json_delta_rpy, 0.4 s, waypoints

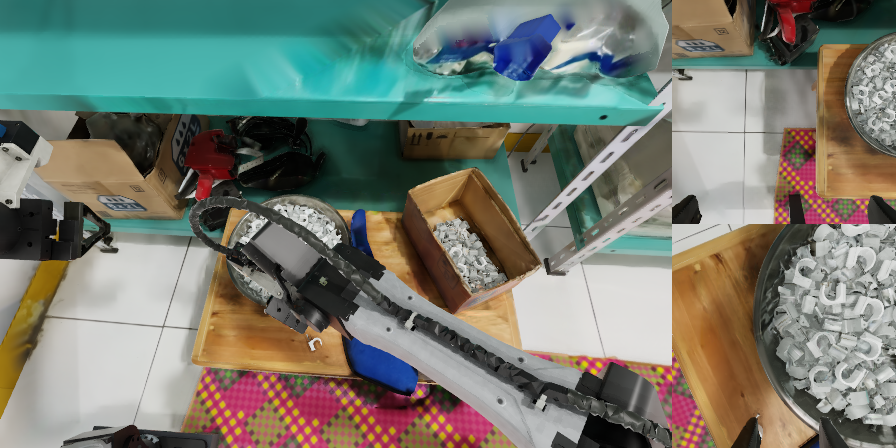R 257 83 122, 19 38 -91, 91 -40 3, 35. L 280 349 294, 46 -1 -89, -1 -100 1, 93. Camera 97 -21 686, 46 5 -89, 6 -100 -3

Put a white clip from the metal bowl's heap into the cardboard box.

{"right": {"position": {"x": 44.0, "y": 24.3, "z": 0.9}, "rotation": {"roll": -0.3, "pitch": -0.1, "yaw": 7.8}}, "left": {"position": {"x": -0.1, "y": 0.0, "z": 0.0}}}
